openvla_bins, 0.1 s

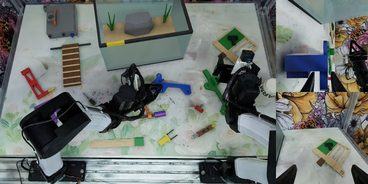R 350 -117 797, 18 -82 54, 98 15 -11, 94. L 76 -13 838, 78 -39 49, 37 -34 -87, 29. Camera 844, -2 -34 -94

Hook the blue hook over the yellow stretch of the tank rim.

128 128 128 128 128 128 255 128 128 127 129 128 128 0
